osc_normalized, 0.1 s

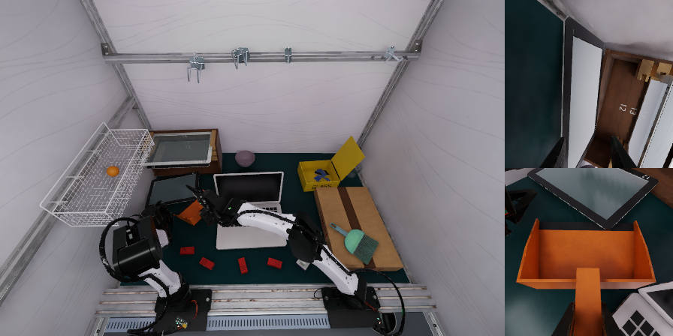R 315 249 107, 47 52 -71, 76 -65 3, 21. L 367 468 67, 87 30 -39, 33 22 92, 40. Camera -134 52 890, 66 0 -75, -1 -100 0

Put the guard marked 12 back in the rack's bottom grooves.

[0.000, 0.000, 0.000, 0.000, 0.000, 0.000, 1.00, 0.038, 0.003, 0.017, 0.093, -0.055, -0.011, -0.11]
